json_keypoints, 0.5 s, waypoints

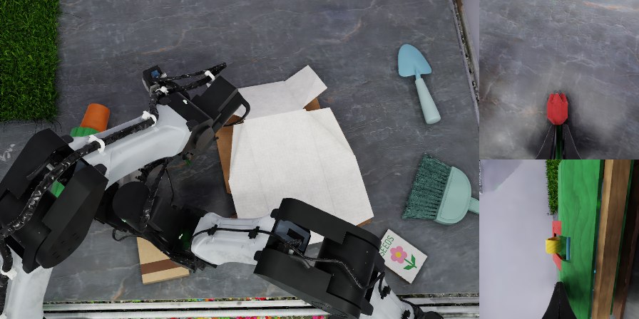R 240 229 81, 42 86 -29, -6 -29 -95, 0. L 397 90 21, 51 35 -79, 51 -86 -5, 8. Camera 0 -2 850, 36 -6 -93, -2 -100 5
{"right": {"points": [189.8, 126.1, 115.4, 240.5, 232.3, 90.2, 239.4, 226.5, 71.1]}, "left": {"points": [335.9, 47.8, 115.8, 403.8, 77.7, 20.5, 389.6, 101.4, 21.8]}}

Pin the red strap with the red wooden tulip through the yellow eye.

{"left": {"points": [335.4, 48.1, 112.5, 401.8, 83.2, 18.4, 391.4, 100.3, 19.5]}}
